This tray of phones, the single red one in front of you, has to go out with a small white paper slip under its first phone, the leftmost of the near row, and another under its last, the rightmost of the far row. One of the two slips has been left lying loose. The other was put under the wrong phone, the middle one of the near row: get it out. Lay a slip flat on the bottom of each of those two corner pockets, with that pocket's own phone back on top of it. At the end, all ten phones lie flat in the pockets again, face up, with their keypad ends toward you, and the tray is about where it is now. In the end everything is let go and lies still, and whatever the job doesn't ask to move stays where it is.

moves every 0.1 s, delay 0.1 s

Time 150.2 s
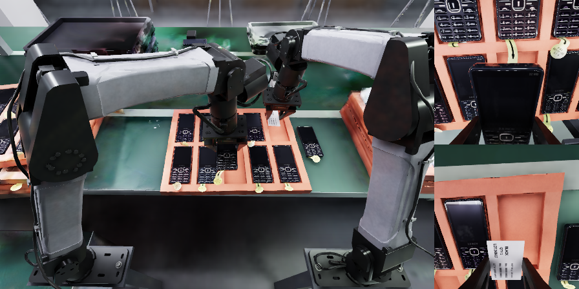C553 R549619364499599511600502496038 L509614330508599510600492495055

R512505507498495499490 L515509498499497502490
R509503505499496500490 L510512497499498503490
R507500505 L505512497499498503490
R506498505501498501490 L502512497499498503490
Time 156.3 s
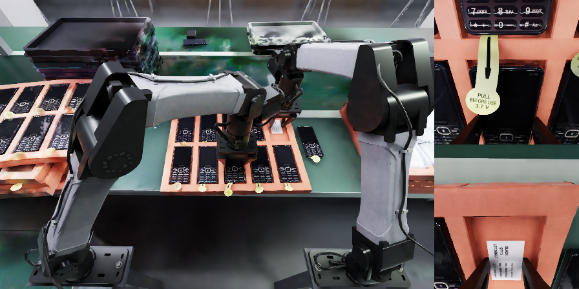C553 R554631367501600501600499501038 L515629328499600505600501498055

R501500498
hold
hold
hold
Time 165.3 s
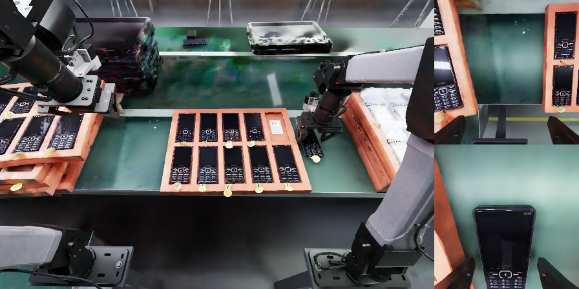C553 R580633352501600500600499502074 L434584333501593536600501495091

R500499503
R500497503
R500498503
R500498501
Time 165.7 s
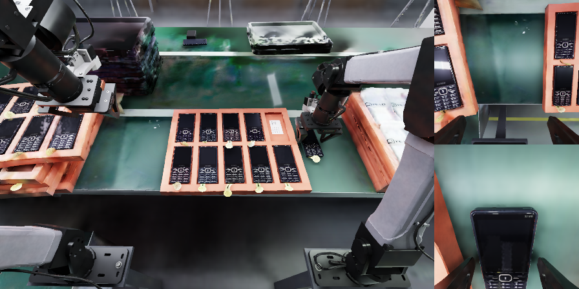C553 R580634352501600500600499502074 L434584333501593536600501495091

hold
hold
hold
R500499500500500500472
R500500500500500499472
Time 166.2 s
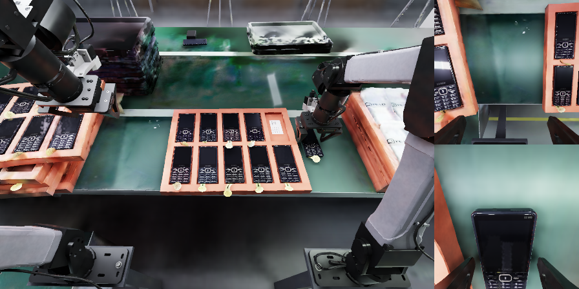C553 R580634353501600500600499502074 L434584333501593536600501495091

R500500500500500499484
R501500500500500499491
R501500499500500499492
R501500499500500500492
R501496500501500500490
R500492501502500500490
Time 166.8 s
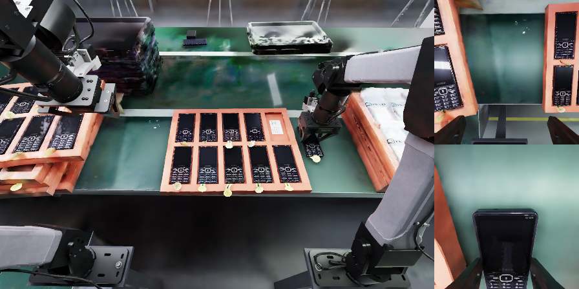C553 R580634353501600500600499502055 L434584333501593536600501495091

R500482502505500500490
R499472504508500500490
R499459506511500500490
R497448508514500500490
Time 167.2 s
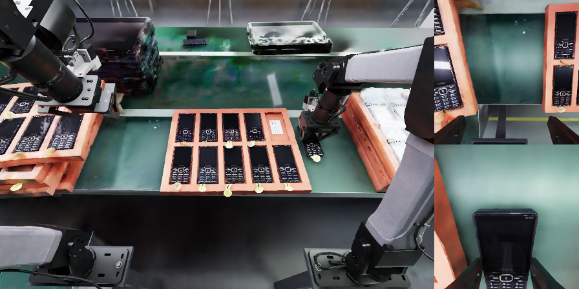C553 R580632353501600502600499502055 L434584333501593536600501495091

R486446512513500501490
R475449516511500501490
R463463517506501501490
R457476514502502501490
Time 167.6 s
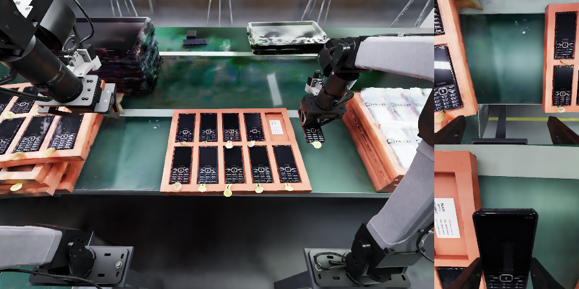C553 R576618359501599515600499504055 L434584333501593536600501495091

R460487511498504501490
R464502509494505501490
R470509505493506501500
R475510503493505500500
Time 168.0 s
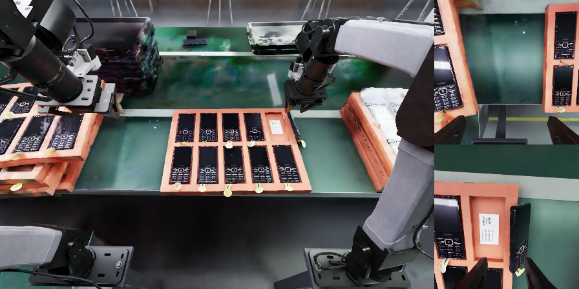C553 R562613366498598518600501505044 L434584333501593536600501495091

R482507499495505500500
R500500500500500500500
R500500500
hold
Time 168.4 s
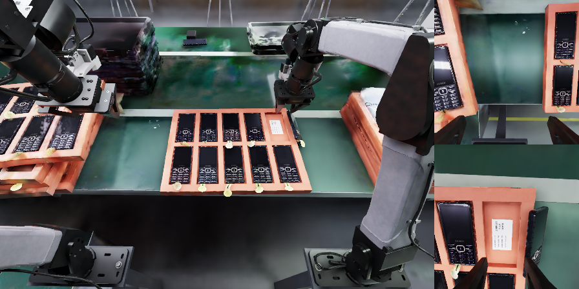C553 R557615367498599515600501504044 L434584333501593536600501495091

hold
R502503498498501492480
R505506496497502484480
R508508495496503477489
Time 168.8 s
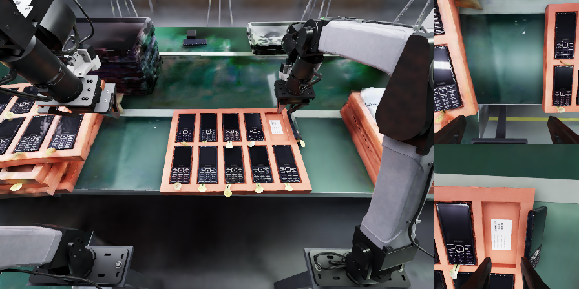C553 R557614367500599515600499505030 L434584333501593536600501495091

R509511492494504473500
R513512491494506471500
R517510491494507470500
R519508490494507470500
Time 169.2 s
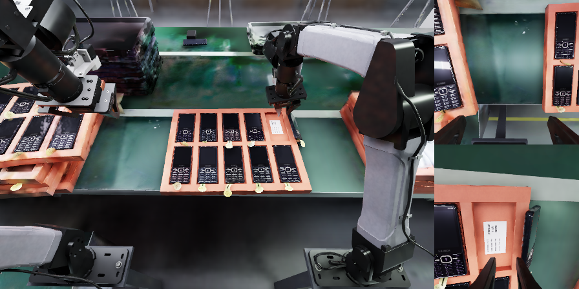C553 R556617367522597511597478505025 L434584333501593536600501495091

R519506489495507471500
R517503489496506475500
R517502489496505475500
R516501490496505475500
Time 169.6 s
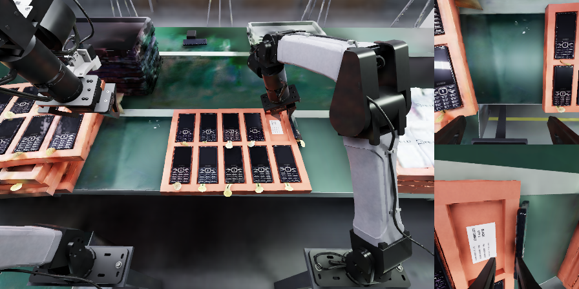C553 R558620366543590506590457503025 L434584333501593536600501495091

R515501491496504477500
R513500490497503482500
R512497490497502487500
R510494492498502491500
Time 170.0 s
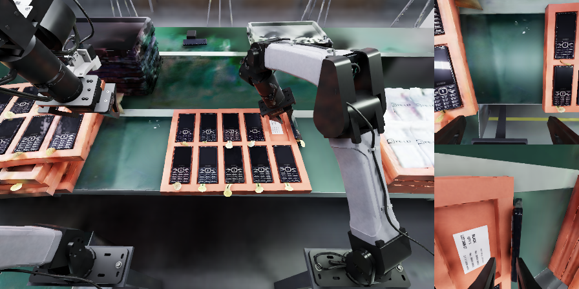C553 R560622365556583502583444502025 L434584333501593536600501495091

R508495493499502492500
R507496494499501493500
R507498494499501493500
R505499495498501494500
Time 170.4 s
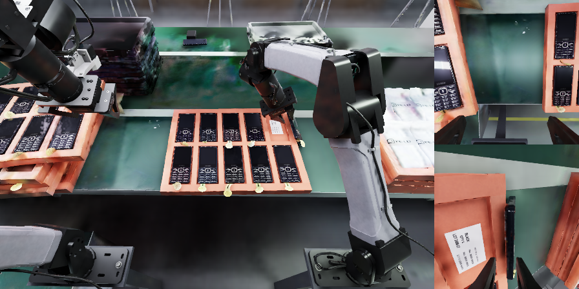C553 R561620365559581502581441501025 L434584333501593536600501495091

R503500496498500496500
R501501497
hold
hold
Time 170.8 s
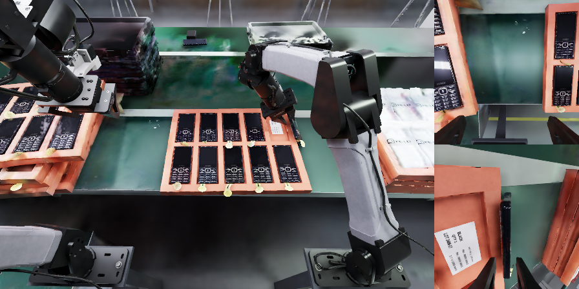C553 R562620364562578500578438502025 L434584333501593536600501495091

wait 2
R503503500
R505505500
R505506500
R506507502
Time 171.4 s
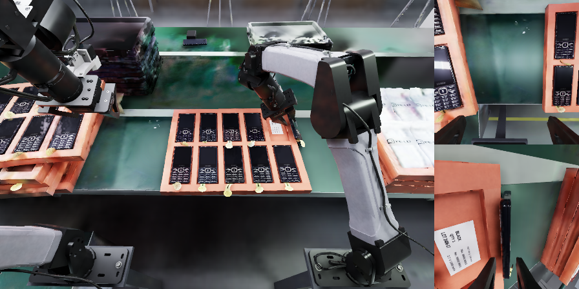C553 R562621363563578499578437502025 L434584333501593536600501495091

R506506505503500502500
R506507506503500502500
R506505507504500502500
R507503508504500502500
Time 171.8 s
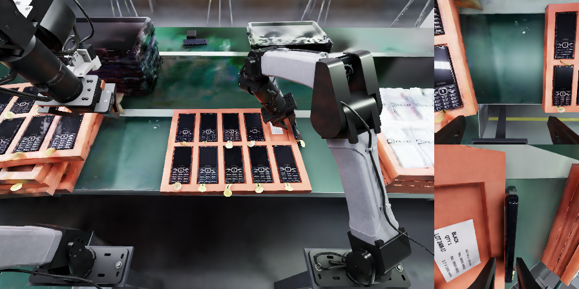C553 R563624361564577498577436504025 L434584333501593536600501495091

R507502508504499502500
R505499508504499503500
R504498508504499503500
R503496508504499503500
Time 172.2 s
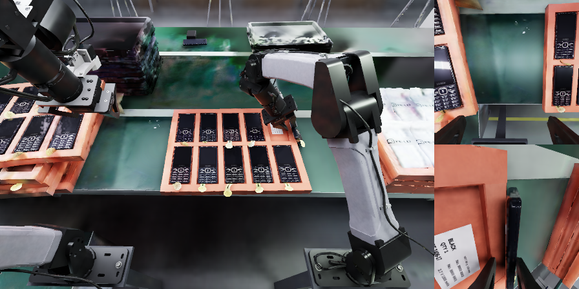C553 R564625361564577497577436504025 L434584333501593536600501495091

R503496508504499503500
R503496508504499503500
R503496508504500503500
R503497507504500502500
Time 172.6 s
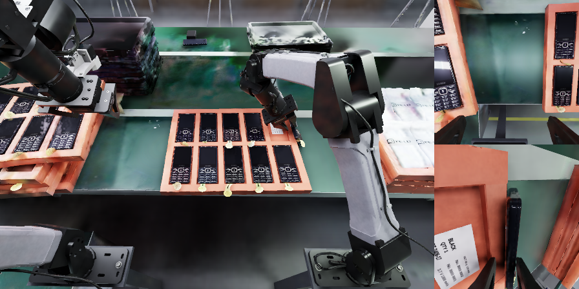C553 R564625362563577499577437504025 L434584333501593536600501495091

R501497504
R498497501
R497497500
R498497498
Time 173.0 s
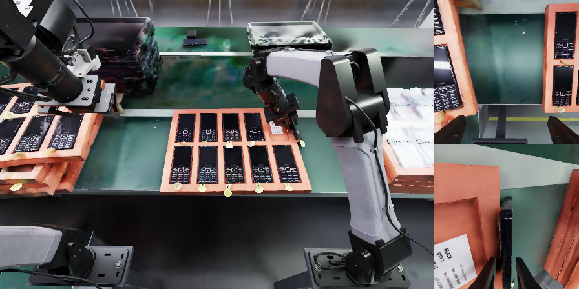C553 R565625364562578501578438502025 L434584333501593536600501495091

R498497498
R499497498
R500498498
hold
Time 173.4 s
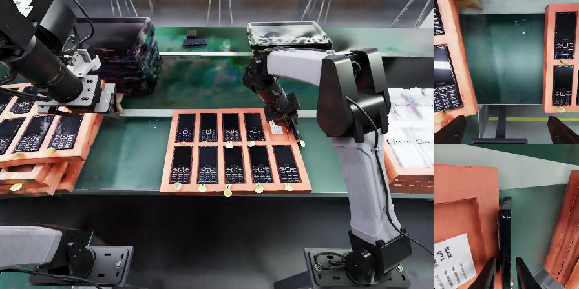C553 R565625364562579501579438501025 L434584333501593536600501495091

hold
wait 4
R500500498499500500483
R500500498499500500483
R500500499499500500492
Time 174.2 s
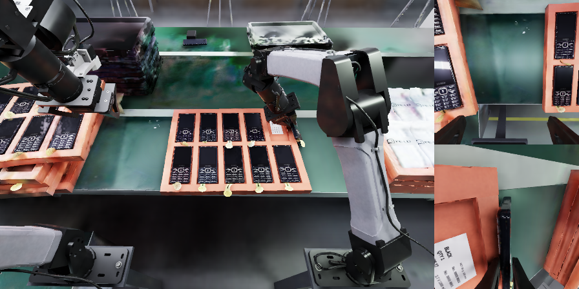C553 R565625364562579501579438501016 L434584333501593536600501495091

hold
hold
hold
R503498498
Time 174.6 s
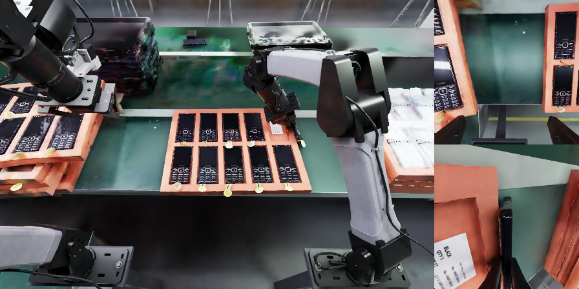C553 R565624364562578501578438501011 L434584333501593536600501495091

R505496498
R513495497
R519494495
R525496496
